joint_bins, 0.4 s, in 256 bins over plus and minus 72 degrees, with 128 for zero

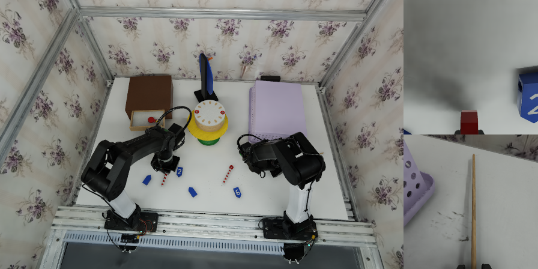R joints 28 115 49 -46 63 109, 274 -325 26, 28 -86 -43, -94 -33 6, 11. L joints -28 96 55 -59 2 -15, 204 190 32, -15 5 -99, -22 -97 -2, 7. Camera -140 16 950, 50 3 -86, 5 -100 -1

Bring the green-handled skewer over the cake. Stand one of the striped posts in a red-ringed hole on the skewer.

138 85 113 184 132 50 0 120 116 138 129 118 115 0
